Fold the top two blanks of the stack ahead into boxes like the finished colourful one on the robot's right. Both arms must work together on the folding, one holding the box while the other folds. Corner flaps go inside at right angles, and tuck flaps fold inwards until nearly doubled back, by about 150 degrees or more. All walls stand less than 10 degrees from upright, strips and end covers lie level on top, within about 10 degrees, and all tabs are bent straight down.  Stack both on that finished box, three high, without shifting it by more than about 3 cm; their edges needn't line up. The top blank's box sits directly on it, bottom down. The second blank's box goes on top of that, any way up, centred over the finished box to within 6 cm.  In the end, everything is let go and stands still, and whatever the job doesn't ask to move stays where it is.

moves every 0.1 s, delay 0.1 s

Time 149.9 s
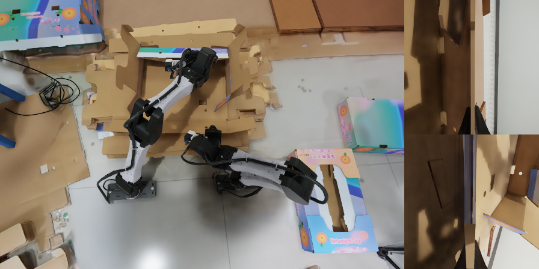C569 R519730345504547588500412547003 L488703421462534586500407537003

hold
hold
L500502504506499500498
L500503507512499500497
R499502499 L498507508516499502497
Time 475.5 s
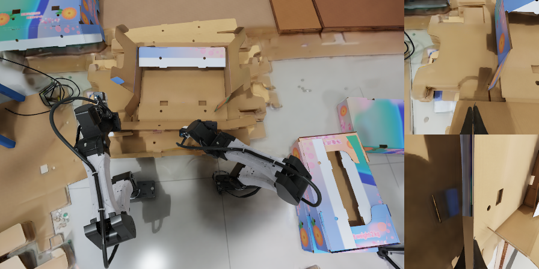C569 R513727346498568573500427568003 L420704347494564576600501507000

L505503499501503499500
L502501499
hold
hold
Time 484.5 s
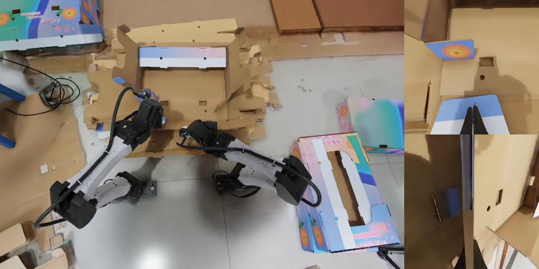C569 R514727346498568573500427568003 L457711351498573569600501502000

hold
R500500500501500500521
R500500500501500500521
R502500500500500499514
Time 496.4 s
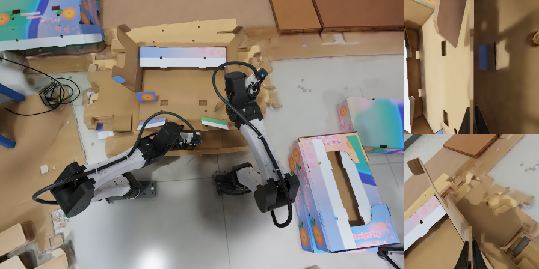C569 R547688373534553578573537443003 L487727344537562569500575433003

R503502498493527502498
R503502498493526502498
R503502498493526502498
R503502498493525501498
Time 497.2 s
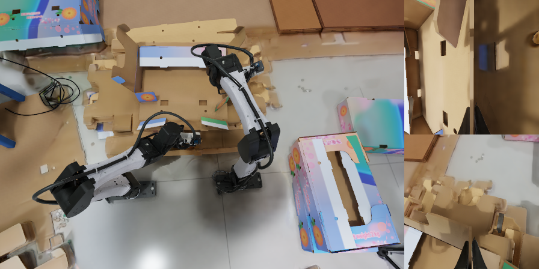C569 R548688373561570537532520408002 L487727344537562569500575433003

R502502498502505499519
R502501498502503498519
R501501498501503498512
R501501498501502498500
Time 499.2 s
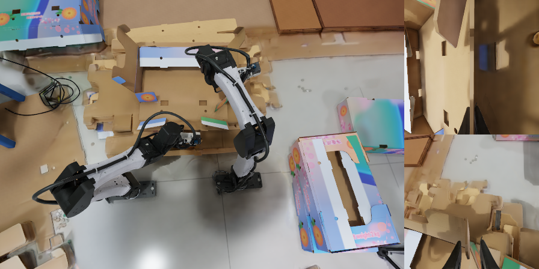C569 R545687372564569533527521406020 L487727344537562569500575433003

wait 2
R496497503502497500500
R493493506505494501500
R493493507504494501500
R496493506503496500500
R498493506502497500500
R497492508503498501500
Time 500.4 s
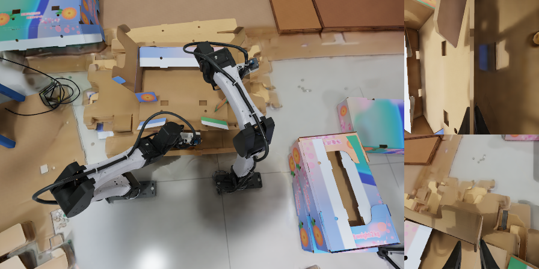C569 R543685375562568539531524408020 L487727344537562569500575433003

R499499497
R499498495
R499499494
R501498495
R502499495
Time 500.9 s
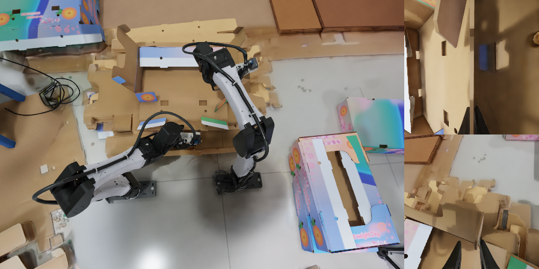C569 R542685375562568539532524408020 L487727344537562569500575433003

R502499495
R502499495
R502499495
R502498495
R501497497
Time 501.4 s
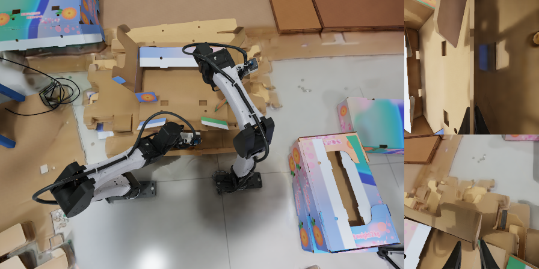C569 R543685375562568539532524408020 L487727344537562569500575433003

R500498498
hold
hold
hold
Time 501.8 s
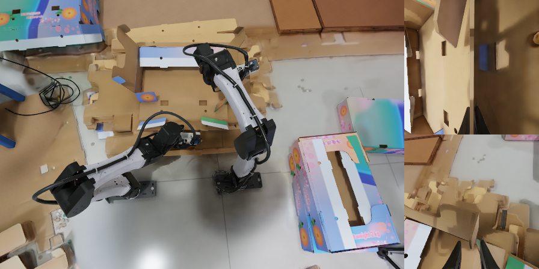C569 R543685374562568540532525409020 L487727344537562569500575433003

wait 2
R490492492501492499500
R480483484503485497500
R481485481500478494500
R489492483497476491500
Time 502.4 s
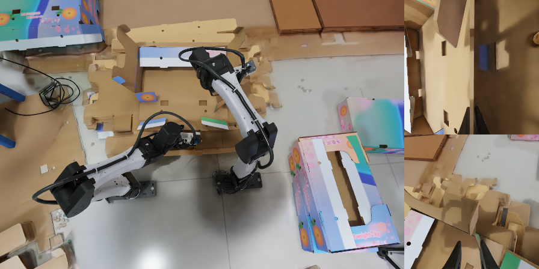C569 R538683371558567547541527413020 L487727344537562569500575433003

R496502486494473488500
R496507487493469486500
R497508486492466484494
R496509485491465483494
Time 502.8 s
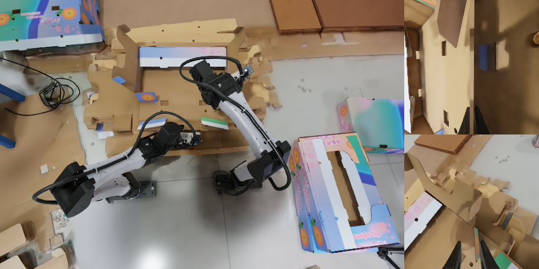C569 R536682366547562563564526427019 L487727344537562569500575433003

R494511485491464483495
R492514486490463483500
R491517486490462483500
R491520487491462483500
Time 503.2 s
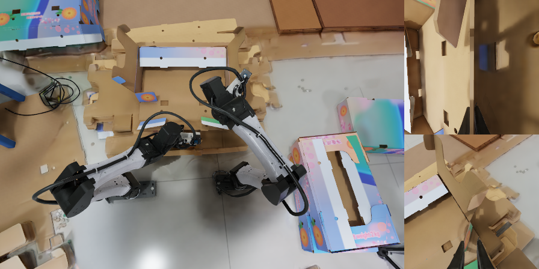C569 R536684361531557576586516452013 L487727344537562569500575433003

R495534489494464485495
R499546492496466486495
R502559493497469488491
R502565495498471490494
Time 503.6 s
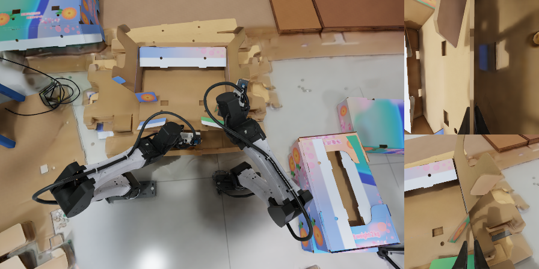C569 R538693357514553583598506480003 L487727344537562569500575433003

R492558504497477492500
R480549513496482494500
R474541520497488497500
R477542521496492498500
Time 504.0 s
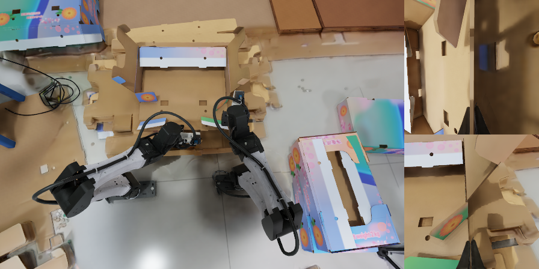C569 R538709359504550587600501496000 L487727344537562569500575433003

R473531519495494498500
R470518517495496498500
R472505523498498499500
R476494531
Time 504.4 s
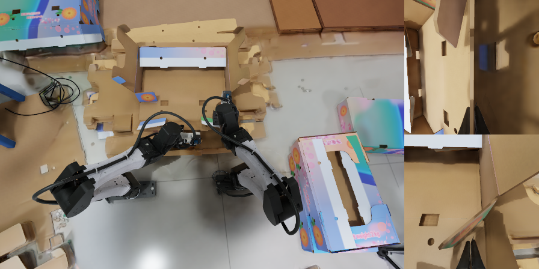C569 R529721365500555584600497502000 L487727344537562569500575433003

R483487538502501502500
R487486540502500503500
R491489529502500503500
R494491518
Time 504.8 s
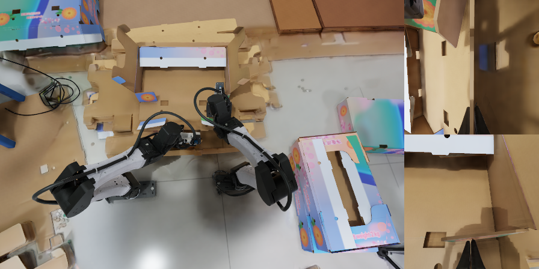C569 R524721375501555584600496501000 L487727344537562569500575433003

R495481494
R495469478
R482453485504501514500
R467443502507505526500
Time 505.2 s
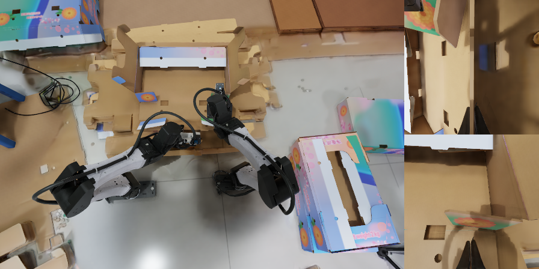C569 R524718370501557582600496502000 L487727344537562569500575433003

R462451514505508533500
R463464515501509536500
R470481519498510537500
R473489522496509538500
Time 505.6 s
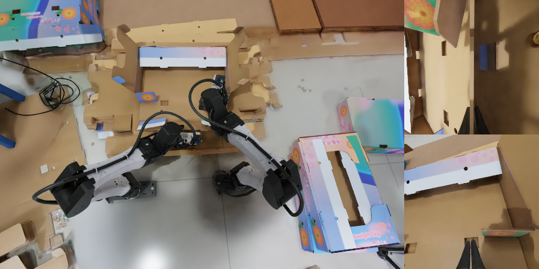C569 R514703373492550586597525494000 L487727344537562569500575433003

R476497526495508539500
R478500529495508540500
R481503531495508539500
R481505531494508539500
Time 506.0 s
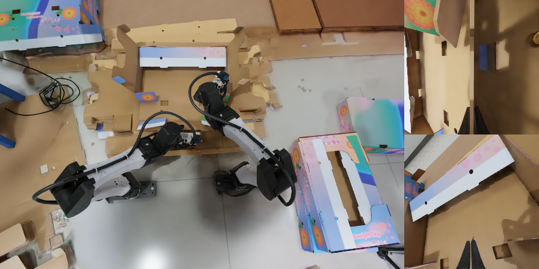C569 R508704380484548586580558483000 L487727344537562569500575433003

R482507531494507539500
R483507531493507539500
R482509532493507539500
R481511534493507539500
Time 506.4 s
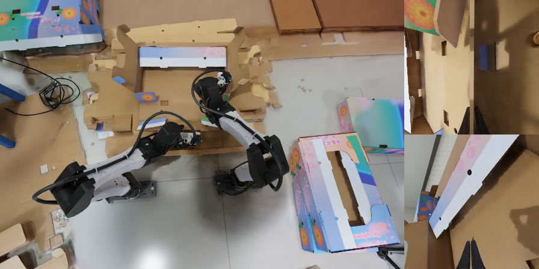C569 R505707389476544587551582473000 L487727344537562569500575433003

R480519540494505532500
R480527545495503525500
R485521533496501515500
R491512518496499509500
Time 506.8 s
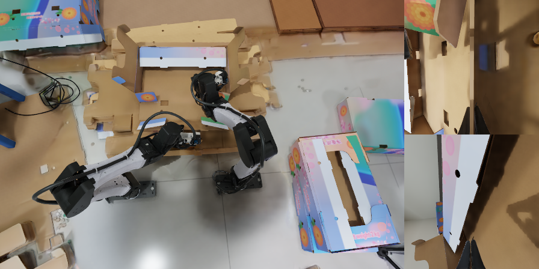C569 R500715401472540587522591466000 L487727344537562569500575433003

R494496510500498506500
R495491510501498504500
R496493509501498503500
R496494509501498502500
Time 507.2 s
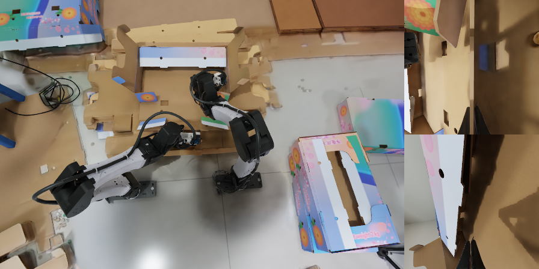C569 R499717402471540587517591463000 L487727344537562569500575433003

R497499506
R497502503
R499502501
hold
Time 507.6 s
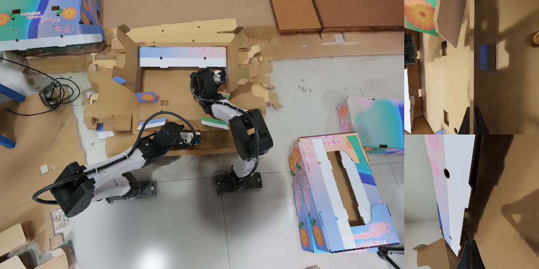C569 R498716404469540586516592464000 L487727344537562569500575433003

hold
hold
hold
R497503508501500500500
R493505516501500501500
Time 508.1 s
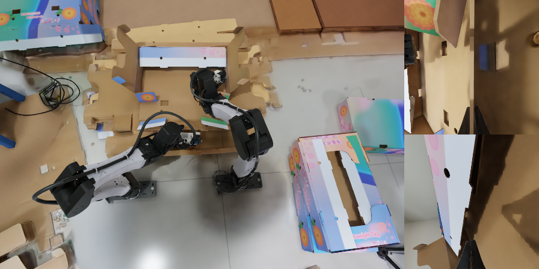C569 R498716404468539586516592464000 L487727344537562569500575433003

R492508520
R492509520
R492508520
R492508521
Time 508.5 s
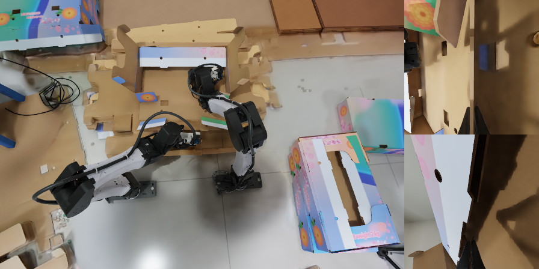C569 R495719411468539586516592464000 L487727344537562569500575433003

R495500513
R498492506
R499485500
R500483497
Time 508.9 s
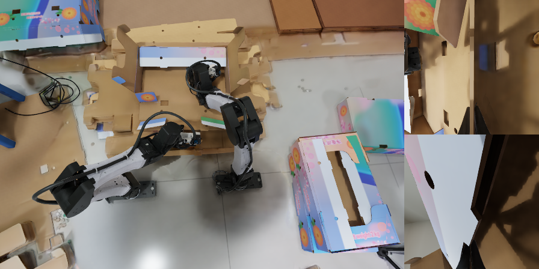C569 R493720415468540586516592464000 L487727344537562569500575433003

R500477496
R500472496
R500466496504500502500
R499463496505500502500
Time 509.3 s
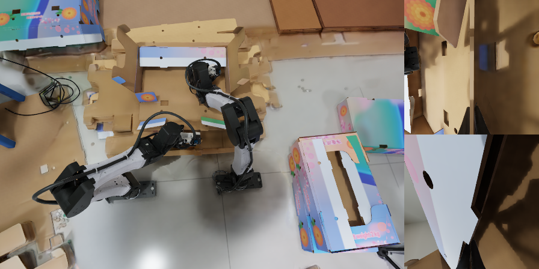C569 R494720415469543585517590461000 L487727344537562569500575433003

R499463497505500502500
R499462497505500502500
R499466498505500503500
R499470497505500503500
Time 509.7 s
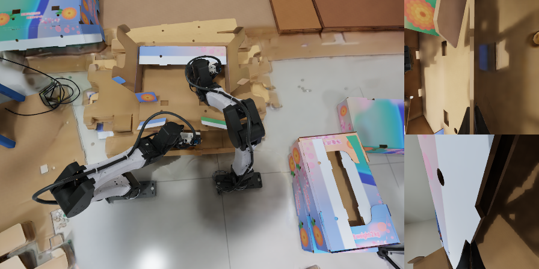C569 R494715415469542585517591461000 L487727344537562569500575433003

R499476497504500502500
R499478497503500502500
R499478497503500502500
R499478497504500502500
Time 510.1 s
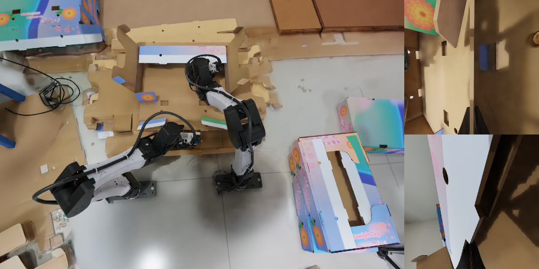C569 R493714415468542585517591462000 L487727344537562569500575433003

R499481497504500502500
R500489498
R500497499
hold
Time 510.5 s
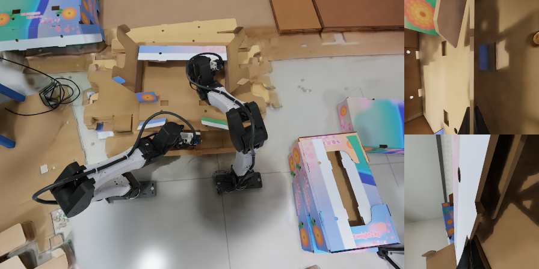C569 R494708415468538587515592465000 L487727344537562569500575433003

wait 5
R501502500
R501503500
R501502500
R501505499
R501507499
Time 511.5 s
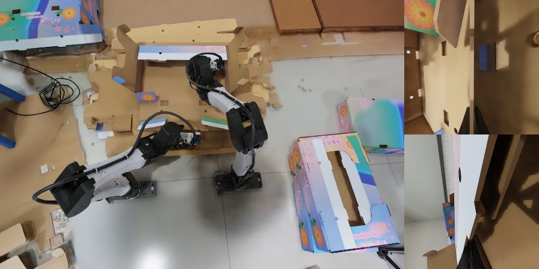C569 R494708415468538587515593465000 L487727344537562569500575433003

R501510498
R501515497
R501519496497500499500
R501521495496500498500
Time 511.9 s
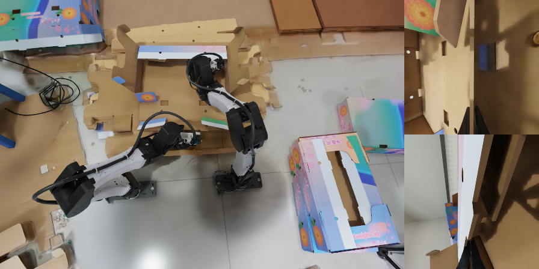C569 R494707415468535588514594468000 L487727344537562569500575433003

R501523495496499498500
R500523496496499498500
R500522496496499498500
R499521496496499498500
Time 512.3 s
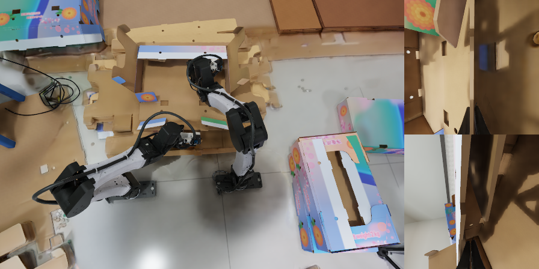C569 R494708415468535588514594468000 L487727344537562569500575433003

R499520496496499498500
R499520497496499498500
R499520497496499498500
R499520497496499498500
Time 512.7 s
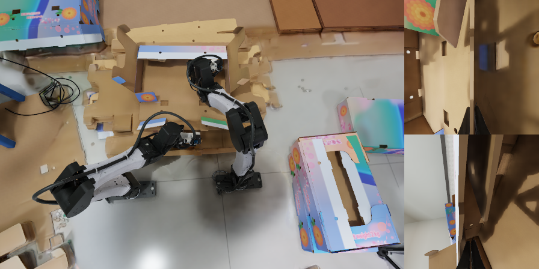C569 R494708414468535588514594468000 L487727344537562569500575433003

R499518497496499498500
R499514499497499499500
R498510499
R498506499
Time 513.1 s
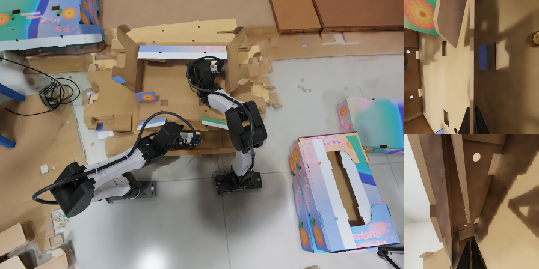C569 R494712414468537587515593466000 L487727344537562569500575433003

R498502499
hold
hold
R506497479500500498514
R512494459500500495506
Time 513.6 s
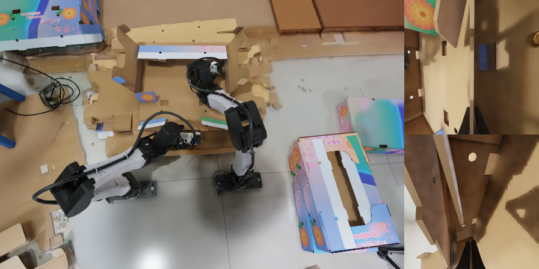C569 R495714413469539587515592464002 L487727344537562569500575433003

R520472456502498486505
R525443468507498478500
R529430481511497472508
R530430488511497469507
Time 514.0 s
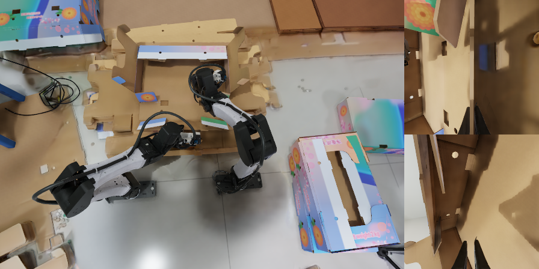C569 R500713399472550582532585459008 L487727344537562569500575433003

R534427496512495468510
R541425500513493468507
R551429509514490473508
R558436516514487478506
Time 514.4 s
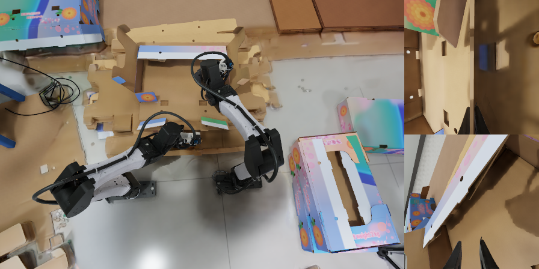C569 R510698396482554582560572465020 L487727344537562569500575433003

R558444518513483481508
R551448516511479482505
R546449516510477483508
R543452518510476484506
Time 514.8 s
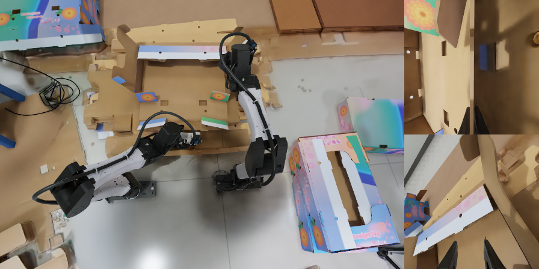C569 R532685402484551584575562477030 L487727344537562569500575433003

R541464525508477485506
R539472530508478486500
R528488540507482490500
R519501547506487494500
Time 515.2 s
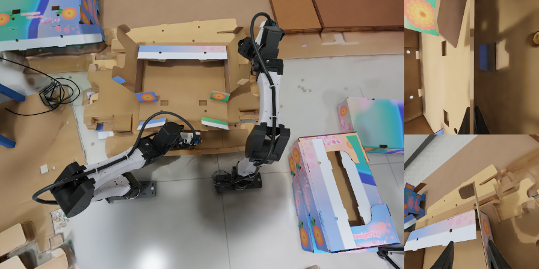C569 R549678413476550583585552493037 L487727344537562569500575433003

R507502531505492497500
R502494514505495498500
R502480502506497499500
R503476500506498499500
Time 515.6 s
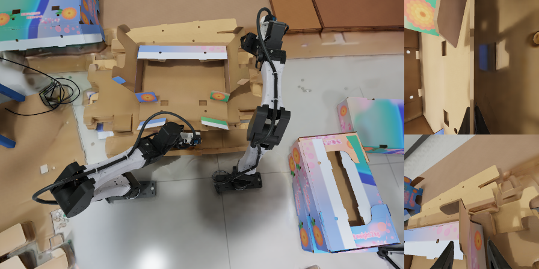C569 R551684423470552580587550500037 L487727344537562569500575433003

R504477500506499499500
R504479500505500499500
R504485499504500499500
R502488499
